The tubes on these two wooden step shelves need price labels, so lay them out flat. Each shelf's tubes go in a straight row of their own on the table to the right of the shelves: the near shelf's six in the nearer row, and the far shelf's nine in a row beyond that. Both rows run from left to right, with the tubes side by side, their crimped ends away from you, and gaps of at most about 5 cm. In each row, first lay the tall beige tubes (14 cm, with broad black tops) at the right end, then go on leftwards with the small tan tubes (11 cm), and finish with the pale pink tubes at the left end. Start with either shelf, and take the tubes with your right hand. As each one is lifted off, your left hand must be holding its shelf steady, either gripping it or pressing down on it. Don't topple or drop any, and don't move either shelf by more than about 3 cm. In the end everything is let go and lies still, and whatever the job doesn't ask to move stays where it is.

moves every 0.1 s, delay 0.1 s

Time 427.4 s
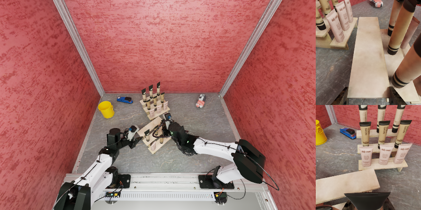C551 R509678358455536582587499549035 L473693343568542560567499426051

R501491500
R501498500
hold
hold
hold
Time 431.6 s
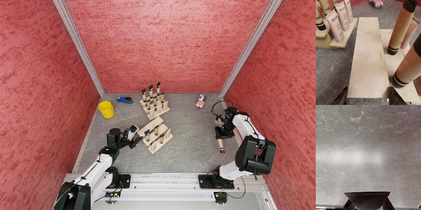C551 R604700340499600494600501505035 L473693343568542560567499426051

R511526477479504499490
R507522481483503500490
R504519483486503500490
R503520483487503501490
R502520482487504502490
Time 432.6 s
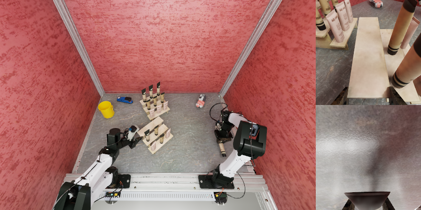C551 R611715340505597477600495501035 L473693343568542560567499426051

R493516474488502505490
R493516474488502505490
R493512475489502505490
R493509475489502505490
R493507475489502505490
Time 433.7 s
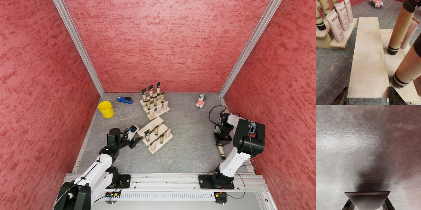C551 R610720335502595468600498500035 L473693343568542560567499426051

R497498495
R498498498
R499498499
hold
hold
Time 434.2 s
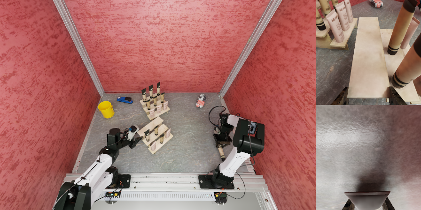C551 R610720333501594466600499500035 L473693343568542560567499426051

hold
hold
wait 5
R500499502501500500514
R500499502501500500508
R500488502501500500505
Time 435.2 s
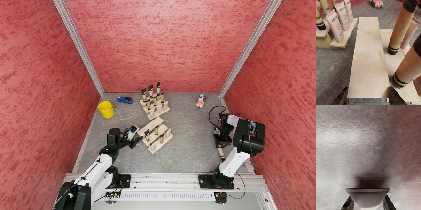C551 R610719333501594466600499500046 L473693343568542560567499426051

R500476502
R498464502505499501500
R496456502508498502500
R484458498514496504500
R473465495518494507500
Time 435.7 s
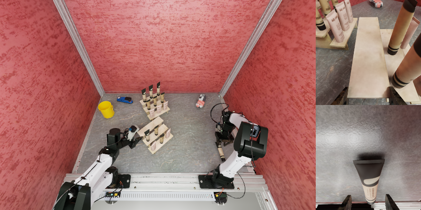C551 R609710334501596470600499500043 L473693343568542560567499426051

R464473492521492508504
R457480491521490510500
R456484495522490510505
R456486499524490510500
R457486502525491510500
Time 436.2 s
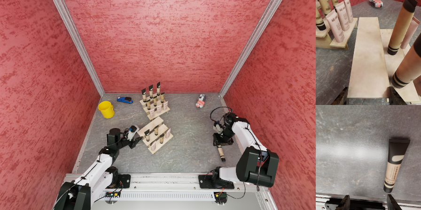C551 R596698329494600496599507510048 L473693343568542560567499426051

R457485504526492510500
R456485505526493510500
R456486506527493511500
R456486507527494511500
R456485509527495511500
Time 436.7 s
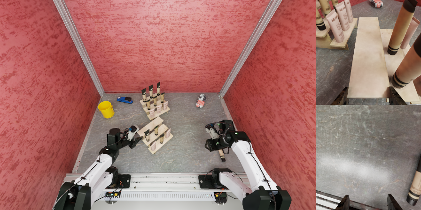C551 R578693324480594526595512528049 L473693343568542560567499426051

R455483511527495511500
R456482512527496512500
R458481514528498511500
R458479516529500512500
R457476518530501513500
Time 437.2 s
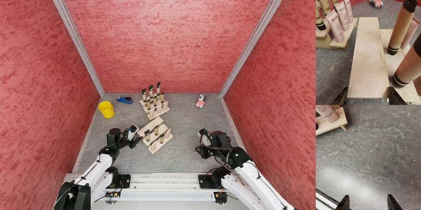C551 R560689319462580546587513548049 L473693343568542560567499426051

R458475520531503514500
R457472522532504515500
R456468522532504517500
R455465522532504519500
R453463521532503520500
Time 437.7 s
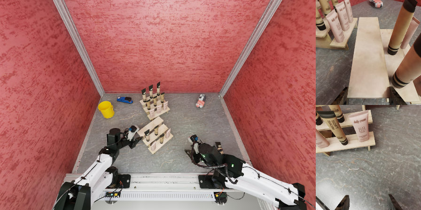C551 R544688319450561561580505560049 L473693343568542560567499426051

R452463519531502520500
R451461517530501521500
R450458515525502520500
R449456512520502519500
R448455511514503518500
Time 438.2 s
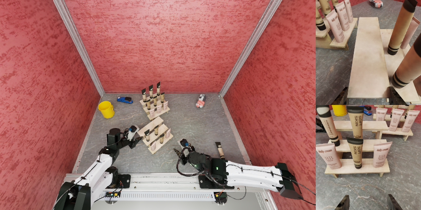C551 R527688321443541571576494564049 L473693343568542560567499426051

R448454511511503518500
R447451512509503519500
R447456511507503518500
R449464511506503516500
R452470511505503514500
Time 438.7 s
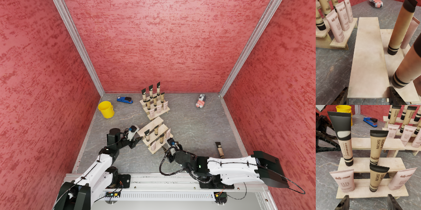C551 R508684324442536573577493564049 L473693343568542560567499426051

R465472509505502513500
R470474509504502513500
R473475510504502512500
R472478511504502512500
R475480510504502511500
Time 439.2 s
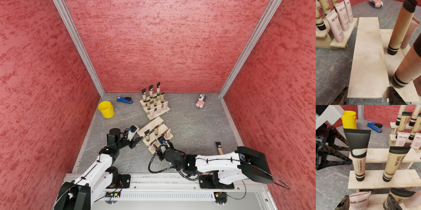C551 R497684325441534574577495564049 L473693343568542560567499426051

R481480508504502511500
R483479509504502511500
R485479509504502510500
R485480510503502510500
R485481510503502510500
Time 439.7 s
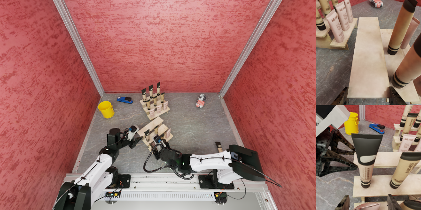C551 R494684326441533574577495563049 L473693343568542560567499426051

R484482510503501510500
R484483509503501509500
R487482508503501509500
R489480506504501509500
R491480506504501510500
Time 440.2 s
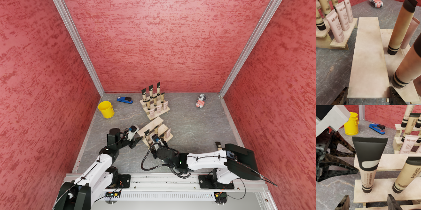C551 R491685328442533574578495563049 L473693343568542560567499426051

R491480505504501509500
R492481505503501509500
R492482505503501509500
R493483505503501508500
R494486504503501507500
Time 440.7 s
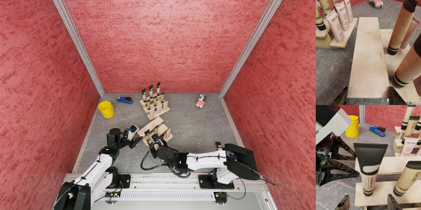C551 R490683329441531575578497563049 L473693343568542560567499426051

R496489503502501505500
R498492502501501504500
R500496501
R501499501
hold
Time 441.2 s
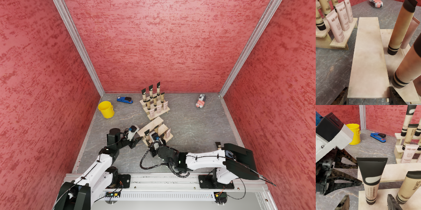C551 R488679329440526575578500563049 L473693343568542560567499426051

R502501500
R501502500
R501502500
R501502500
R501502500
R501502499
R501502500
R501502500
R498504505
R494506511500502499500
R489507516499502499500
R485505517500502500500
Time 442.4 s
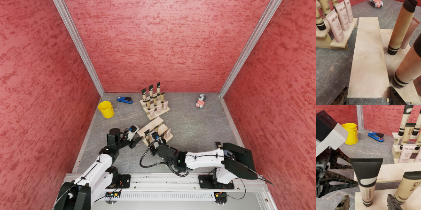C551 R488682333442527577580499560049 L473693343568542560567499426051

R486501513
R488501509
R490499505500498502500
R490497504500498503500
R491496501500497503500
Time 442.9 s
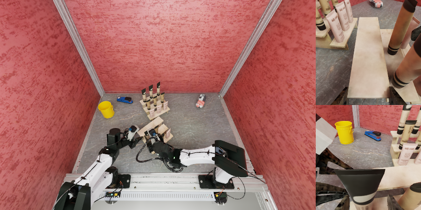C551 R486684337445528579582499558049 L473693343568542560567499426051

R492496500500497503500
R493497499500497502500
R493497499
R493497499501498502491
R493497499501498501491
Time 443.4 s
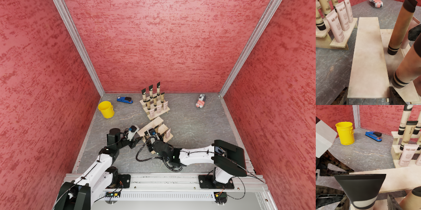C551 R485683338444527578581500558047 L473693343568542560567499426051

R495498499501498501479
R497497499500499501484
R498498500500499500491
R499498500500500500492
R499498500500500500492
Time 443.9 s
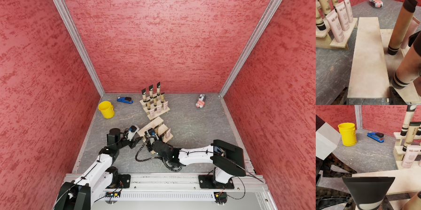C551 R483683337442527577580500560033 L473693343568542560567499426051

hold
R501496500
R501492500
R502487498
R504481496
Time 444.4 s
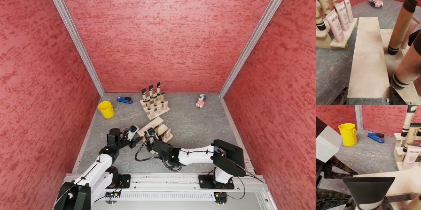C551 R483682337442527577580500560033 L473693343568542560567499426051

R505482496
R505483497
R505487499
R504491499
R503491499
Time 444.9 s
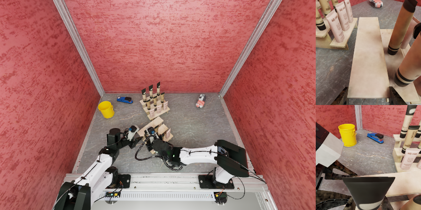C551 R484680337443528577580500560033 L473693343568542560567499426051

R502494499
R501497499
hold
hold
hold
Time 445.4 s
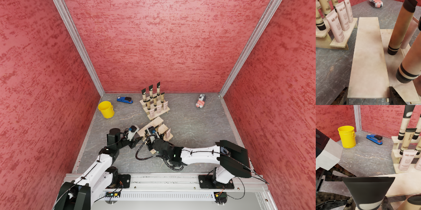C551 R484678337443527578581500559033 L473693343568542560567499426051

hold
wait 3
R501488498
R502476496
R507463494
R513456494
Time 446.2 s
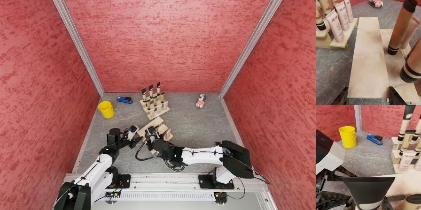C551 R485674336443527577580500559033 L473693343568542560567499426051

R523464494498501499490
R531475494495502496490
R537489494489503492490
R541497495485504490490
R545505496482505489490
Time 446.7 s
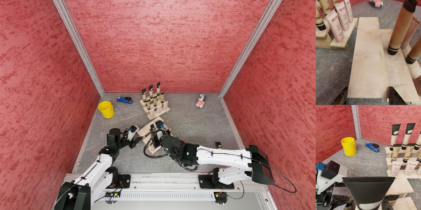C551 R494656333443527578581504558033 L473693343568542560567499426051

R548513495480505489490
R550521496479505488490
R551524496478504488490
R550525495478504488490
R549526494478504489490
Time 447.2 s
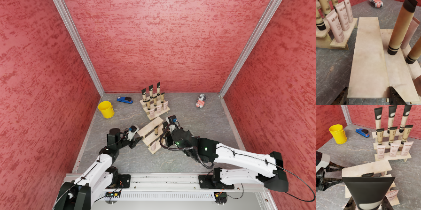C551 R512654333451546574586509551033 L473693343568542560567499426051

R547526492478503490490
R547528492478503490490
R546528491478503491490
R545527490478503491490
R544528490478502492490
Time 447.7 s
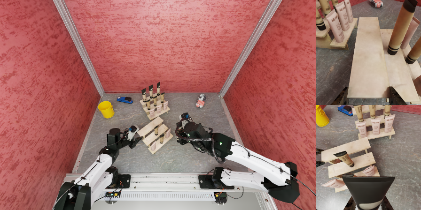C551 R531660333462566565590511542033 L473693343568542560567499426051

R543528490478502492490
R542529489478501492490
R540529487477500492490
R539530487477499493490
R538530487477499493490
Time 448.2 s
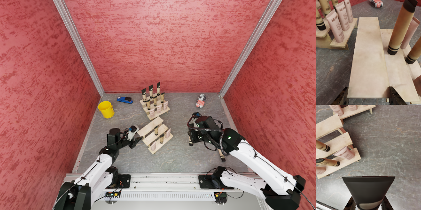C551 R552668333475583550595512529033 L473693343568542560567499426051

R536530487478498494490
R535532486477498494490
R534535486476498494490
R534537485476498494490
R533539485475498495490
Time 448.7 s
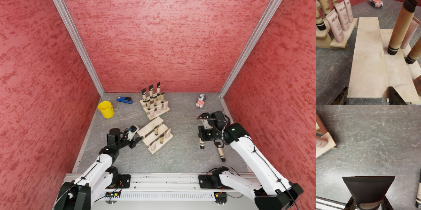C551 R568676334485593534598509519033 L473693343568542560567499426051

R533541484475498496490
R532543483474499496490
R531543482475499497490
R529542482475500497490
R529542483476500497490
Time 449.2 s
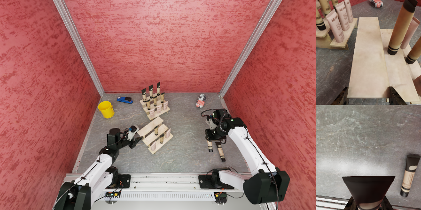C551 R582688334494599513599505512033 L473693343568542560567499426051

R527544483475501497490
R527545483476502497490
R525546484476502497490
R522545484478502497490
R514534484482501498490
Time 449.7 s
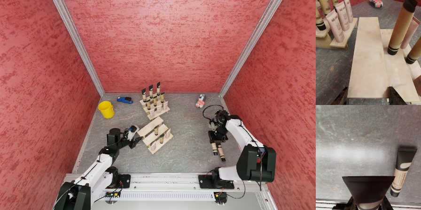C551 R593702334500600490600500507033 L473693343568542560567499426051

R509531483485501499490
R506528483487501500490
R506529481486502501490
R505528480486502501490
R503521480488502502490
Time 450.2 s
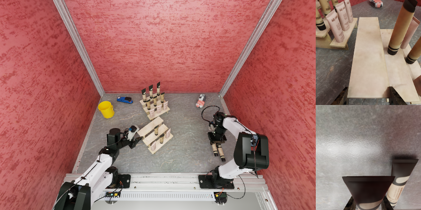C551 R596711335504599484600497506033 L473693343568542560567499426051

R500518480489501502490
R499516479490501502490
R498518478489501503490
R498518477489501503490
R498518477489501503490
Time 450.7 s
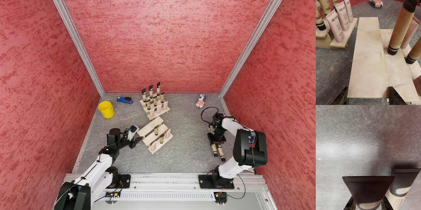C551 R597715335505599484600496505033 L473693343568542560567499426051

R498518477489501503490
R497515477489501503490
R497512477489501503490
R497509477489501503490
R497509476489501503490
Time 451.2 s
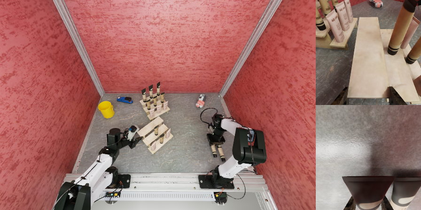C551 R597718336505599484600496505033 L473693343568542560567499426051

R497508476489501503490
R497508475488501503490
R497507478489501503490
R498504483492501502490
R498501490496500502490
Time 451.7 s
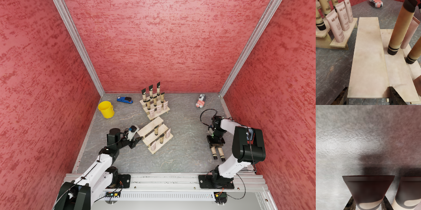C551 R597719332504597477600497505033 L473693343568542560567499426051

R499499495
hold
hold
hold
hold
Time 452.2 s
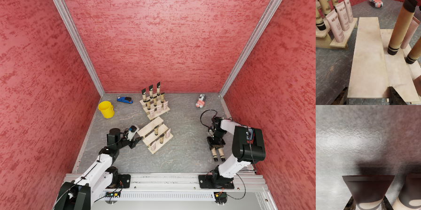C551 R597720329503596474600499505033 L473693343568542560567499426051

hold
hold
hold
R500499501500500500514
R500499501500500500508
R500487501501500500505
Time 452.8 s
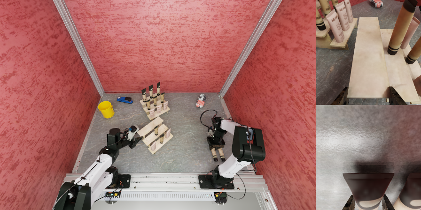C551 R597720329502596473600499505043 L473693343568542560567499426051

R500475502
R497463504505499500500
R495456507509499501500
R481462505514497503500
R469470502518495505500
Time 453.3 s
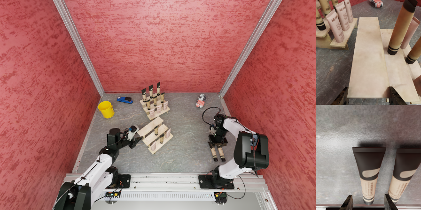C551 R596708330502598481600499505041 L473693343568542560567499426051

R458479502521494507500
R454486501521495508500
R453491506523497509505
R453492511525498509505
R452492514526498509500
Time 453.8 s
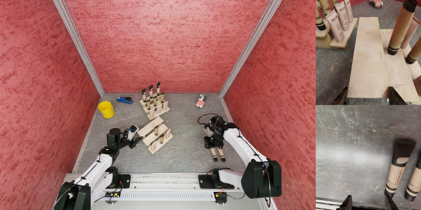C551 R580701326494600507598505518045 L473693343568542560567499426051

R452490517527499509500
R452490518528500510500
R452490519529501510500
R453489521530502510500
R452486523531502511500
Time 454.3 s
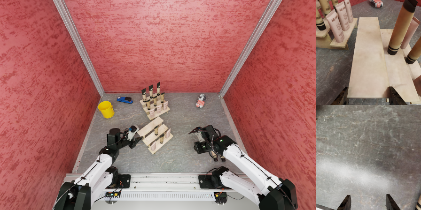C551 R563700324483594530595508530045 L473693343568542560567499426051

R451484525532503512500
R450482525532503513500
R449480526533504514500
R448478525534504516500
R447477524534504517500
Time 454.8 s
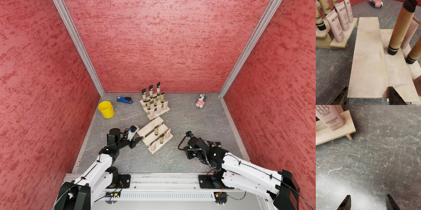C551 R544702325471578556590504542045 L473693343568542560567499426051

R445475523534503518500
R444472522534503520500
R445470520533502521500
R457468517526503520500
R461466515524502520500
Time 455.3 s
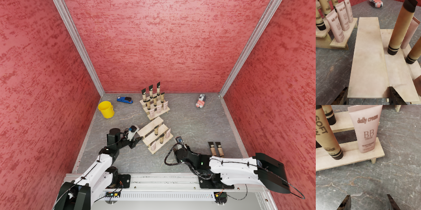C551 R528705327462556573587496548045 L473693343568542560567499426051

R464466513521502519500
R466473509519501517500
R471476506517501515500
R479475505514501514500
R482475504511502514500
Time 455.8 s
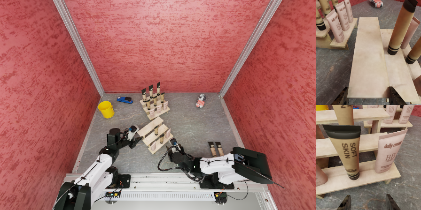C551 R518702329456540580587495550045 L473693343568542560567499426051

R484477504509502513500
R484483503508502511500
R484485502507501510500
R483484502506501510500
R482481501506501511500
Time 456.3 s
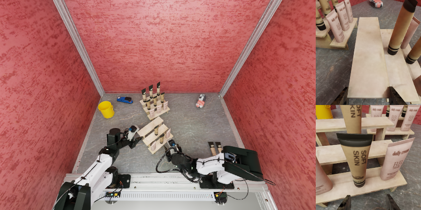C551 R516702330455535582586495550045 L473693343568542560567499426051

R484480502506502510500
R485480502505502510500
R488480502504502510500
R489482502504502510500
R490483502504502509500
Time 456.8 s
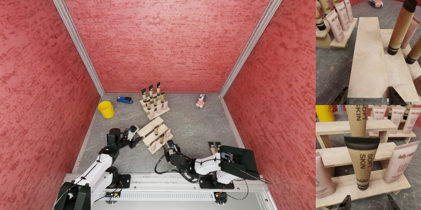C551 R514702330454533583586495550045 L473693343568542560567499426051

R490483501504502509500
R492484501503502509500
R494487501502501507500
R497492502501501505500
R498496501
